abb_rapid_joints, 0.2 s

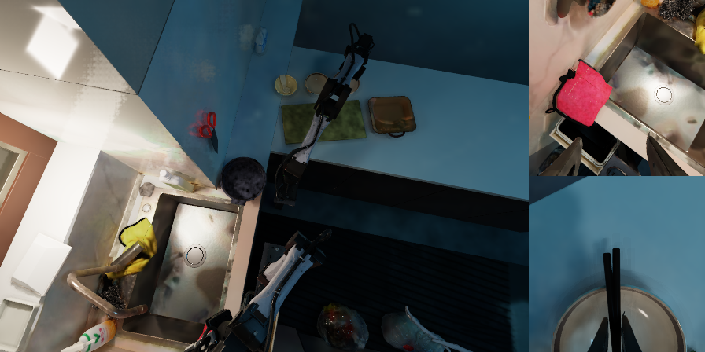R joints -108 144 133 -56 4 7, -185 -751 56, -17 -36 -92, -90 43 0, 10. L joints 61 58 73 -73 15 21, 147 380 259, 47 33 -82, 59 -81 1, 57. Camera 55 106 1088, 6 -26 -96, -98 -21 0
T_ROB_R: MoveAbsJ [-107.8,144.3,132.9,-55.7,3.9,7.1], vmax, fine, tool0;
T_ROB_R: g_MoveTo 9.9;
T_ROB_L: MoveAbsJ [60.6,58.4,73.4,-73.1,14.5,20.6], vmax, fine, tool0;
T_ROB_L: g_MoveTo 57.1;

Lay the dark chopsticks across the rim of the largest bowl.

T_ROB_R: MoveAbsJ [-107.8,142.7,128.8,-53.8,3.6,7.2], vmax, fine, tool0;
T_ROB_R: g_MoveTo 0.0;
T_ROB_L: g_MoveTo 57.9;
